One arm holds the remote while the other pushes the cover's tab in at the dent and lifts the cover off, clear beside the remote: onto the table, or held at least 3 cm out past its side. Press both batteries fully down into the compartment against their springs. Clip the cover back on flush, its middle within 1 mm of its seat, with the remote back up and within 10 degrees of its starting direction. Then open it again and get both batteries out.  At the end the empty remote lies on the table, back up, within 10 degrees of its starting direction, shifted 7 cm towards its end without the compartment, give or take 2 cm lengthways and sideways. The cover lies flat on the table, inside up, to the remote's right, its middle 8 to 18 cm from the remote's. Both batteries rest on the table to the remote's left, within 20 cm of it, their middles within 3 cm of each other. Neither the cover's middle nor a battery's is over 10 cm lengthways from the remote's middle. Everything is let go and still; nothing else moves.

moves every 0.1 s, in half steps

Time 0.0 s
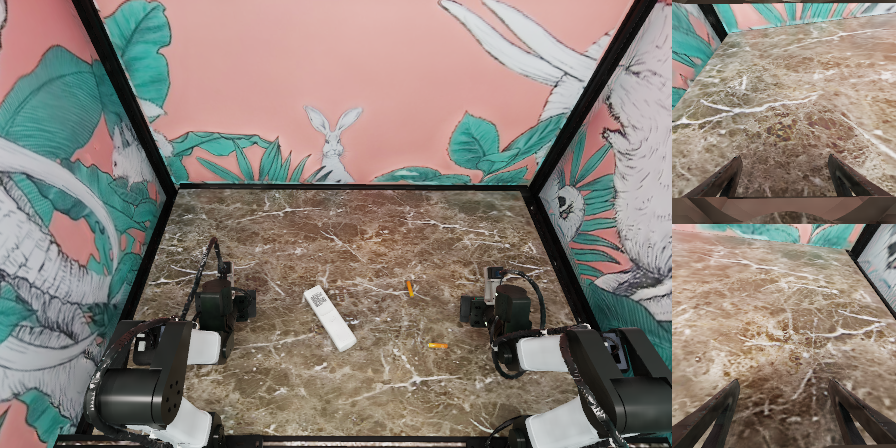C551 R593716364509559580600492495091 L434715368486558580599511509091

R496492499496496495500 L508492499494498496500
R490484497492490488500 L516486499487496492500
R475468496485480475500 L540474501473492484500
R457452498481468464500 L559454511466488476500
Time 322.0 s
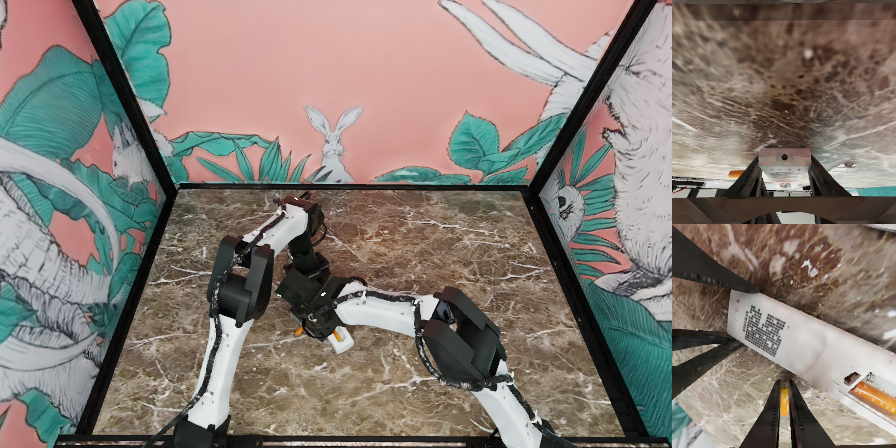C551 R484719349479593531571536440009 L487720367517592465587502549048

R508514497503506497500
R509514497502504495500
R511514496504502492500
R511514494504502492500
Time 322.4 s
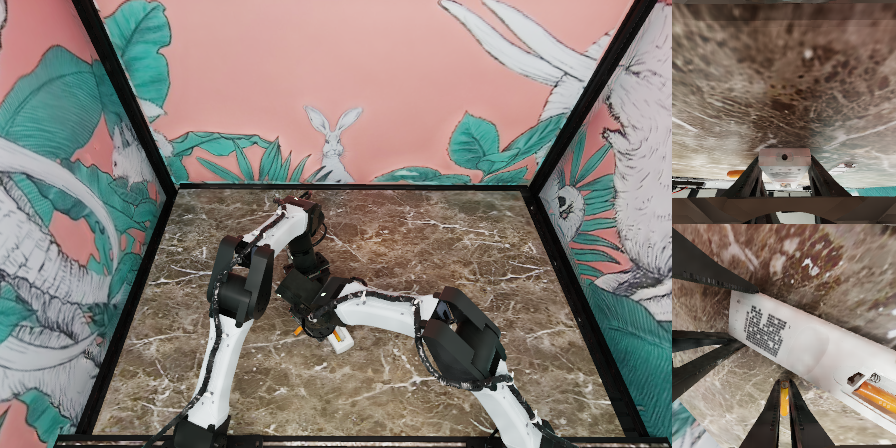C551 R484719349479593531570537439009 L487720367517592465587502549048

R511514494504502492500
R509512495502502495500
R508508497
R506504500
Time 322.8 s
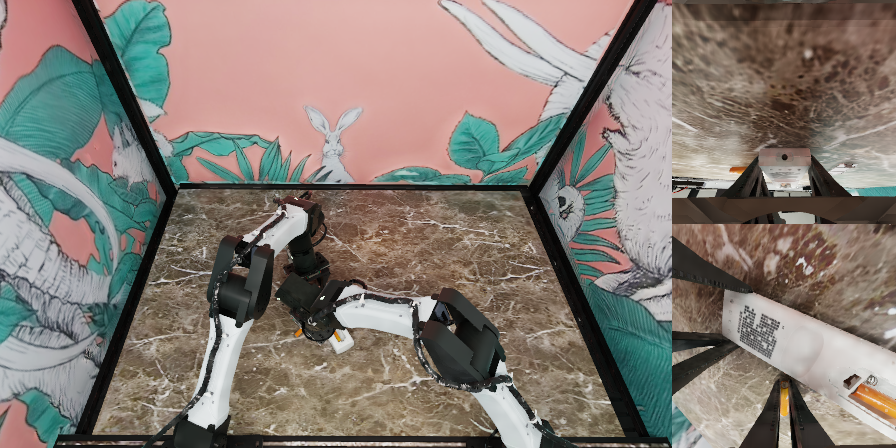C551 R484720349480592532570536439009 L487720367517592465587502549048

R506504500
R508504499
R508504497
R508504497
R508504497
R508502497
R508502497
R508502497
R508502497
R508502497499500496514
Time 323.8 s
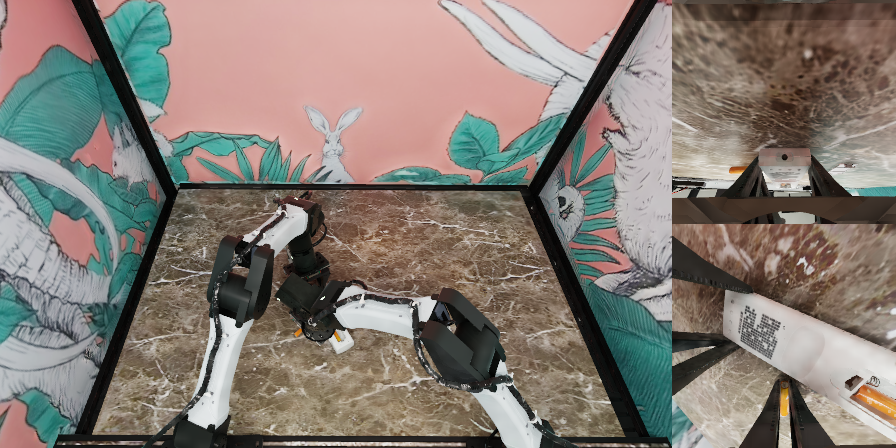C551 R484721349480592533570537439011 L487720367517592465587502549048

R508502497499500496506
hold
R503500497
R503494497
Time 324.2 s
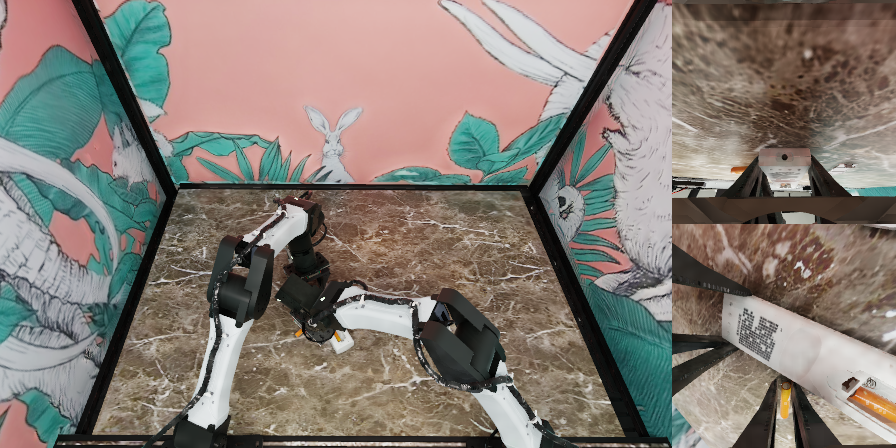C551 R485721349481592534570537439016 L487720367517592465587502549048

R502488495
R506478492
R506466487
R507460485497490497500
R506452485499482496500
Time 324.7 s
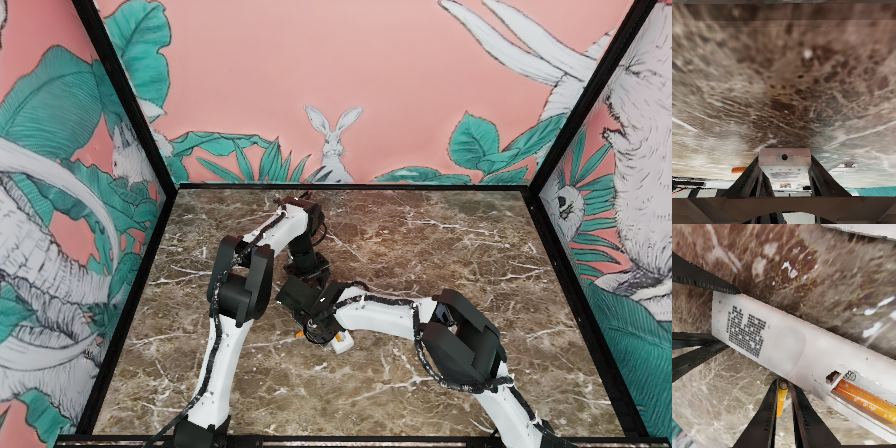C551 R487721347484594531573532439015 L487720367517592465587502549048

R510444486497462491506
R514436485495446487506
R514438480494428483507
R519442481492416482500
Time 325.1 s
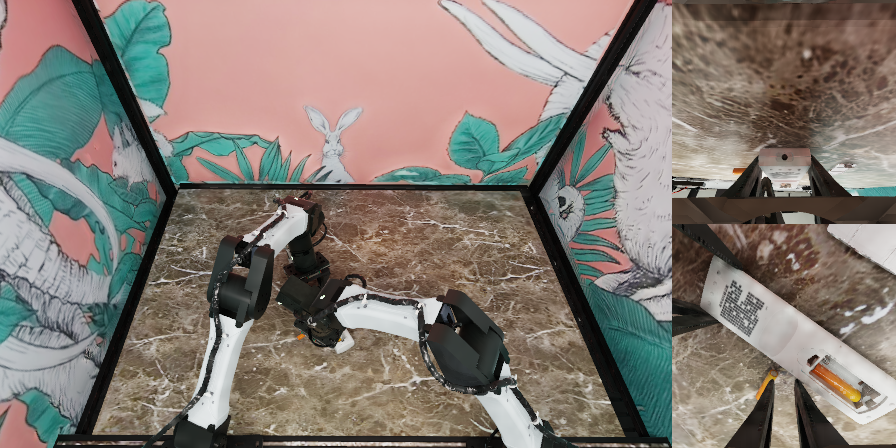C551 R490718342488597523589520459023 L487720367517592465587502549048

R519448483490410482505
R522454484488406485500
R526458485487404486500
R530464481485402488500
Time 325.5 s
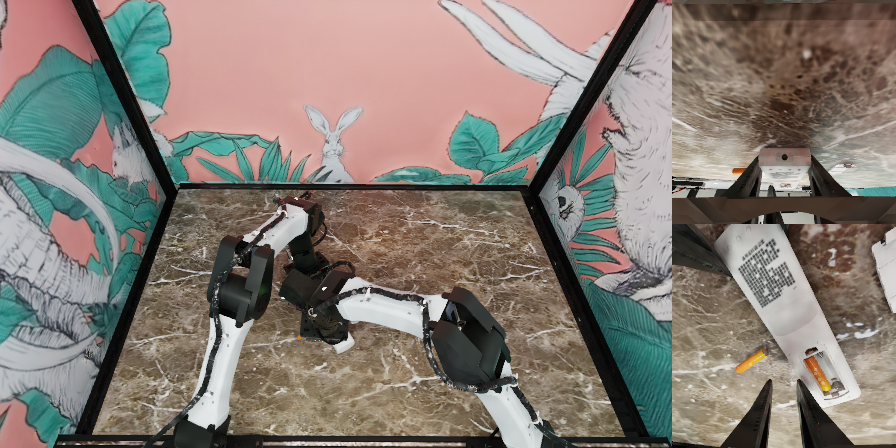C551 R493716339491599511600509501026 L487720367518592465587502549048

R532468483486406490505
R528476482483410493505
R521482488484428497500
R503484497487444506500
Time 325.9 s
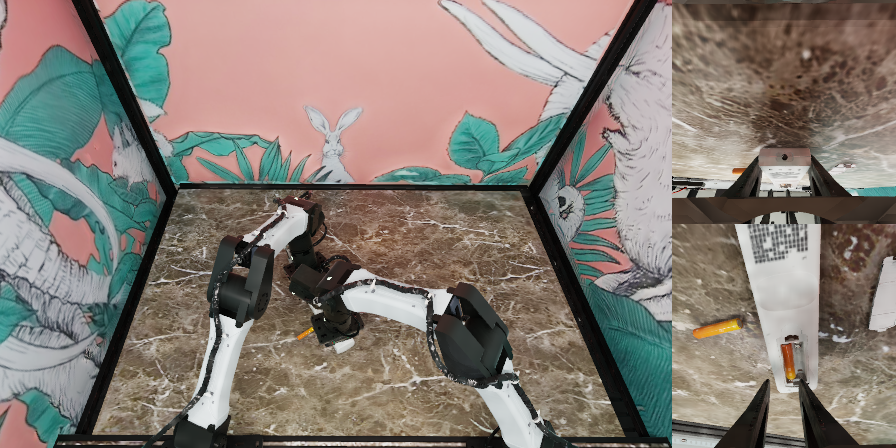C551 R501716336501600499592500539031 L487720367518592465587502549048

R485484505494464513500
R474486511497478516500
R470488510498488518500
R467486509500492517500
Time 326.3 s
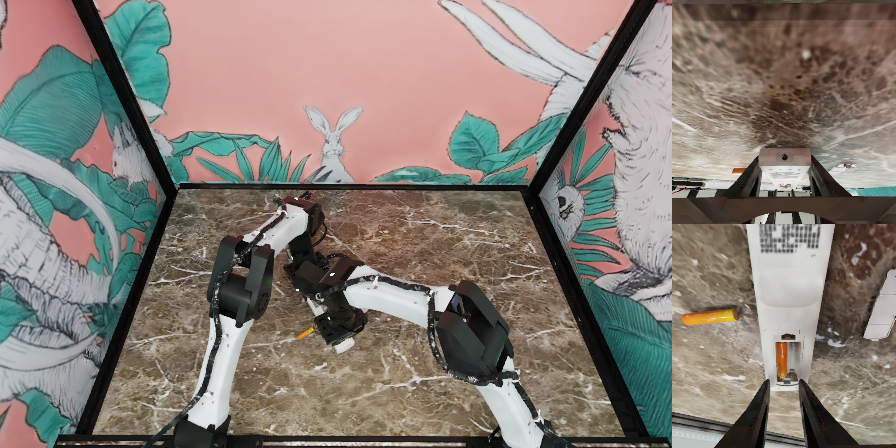C551 R503716336501600498587500549031 L487720367518592465587502549048

R467486509500496517500
R467486509500498517500
R467486509500500517500
R467488507500500517500
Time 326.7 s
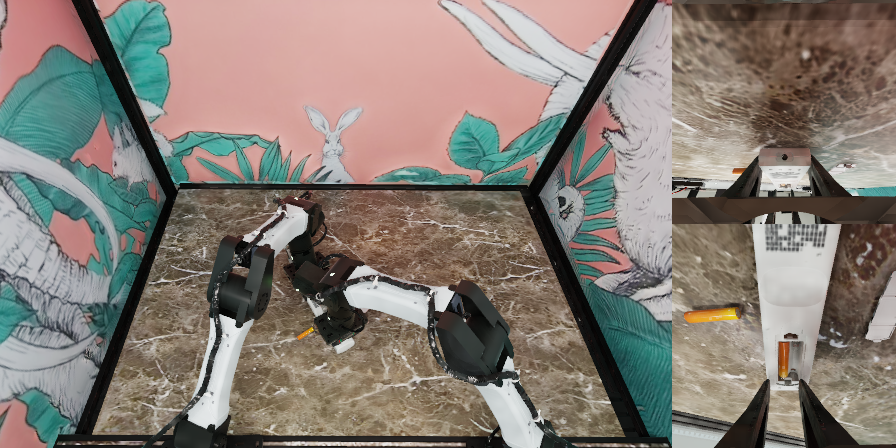C551 R503715336500600497587501550031 L487720367518592465587502549048

R469488509501500515500
R474488509502500512500
R482492508503500509500
R491498505
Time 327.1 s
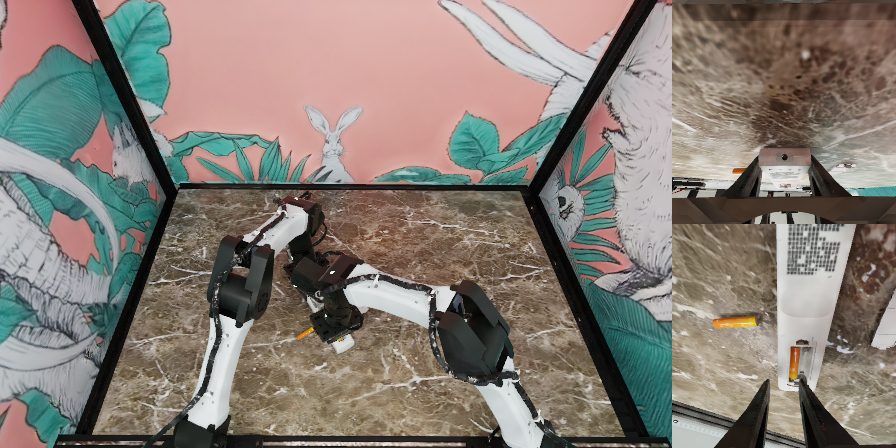C551 R499714337495600497587506550031 L487720367518592465587502549048

R498500501
hold
R504500499
R504500499
R504500499
R504500499
R504500499
R504500499
R504500499
R504500499
